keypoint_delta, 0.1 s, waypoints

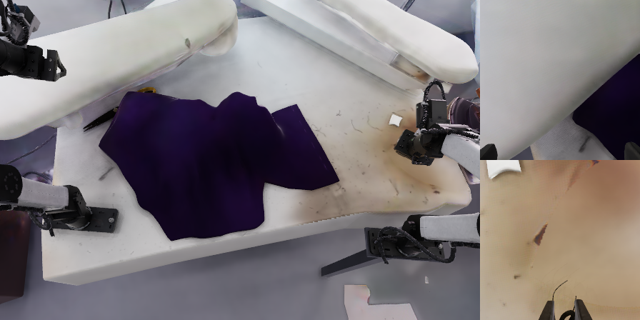R 516 837 420, 21 93 30, 85 -2 -53, 15. L -465 579 506, 3 88 48, 99 2 -10, 94. Camera 899, 1 91 42, 100 -1 0

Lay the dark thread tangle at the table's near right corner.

R577510451479498506474500527 L500500500505500500496500500
